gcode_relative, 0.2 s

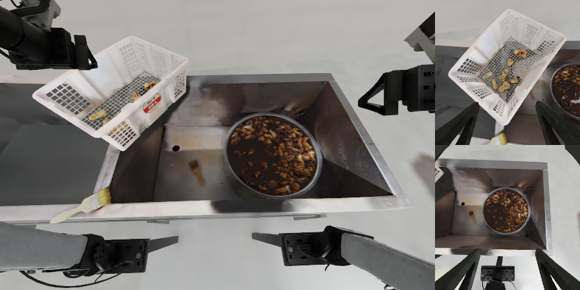R 271 -347 330, 50 -2 -87, 1 -100 3, 90. L 425 333 311, 58 10 -81, 7 -100 -7, 89. Camera 59 -2 564, 47 -3 -88, -3 -100 1

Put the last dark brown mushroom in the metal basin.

T1 G91 G1 X0.0 Y0.0 Z0.0 A0.0 B0.0 C0.0 S89.8
T2 G91 G1 X0.6 Y6.6 Z1.9 A-0.8 B0.0 C1.1 S90.2
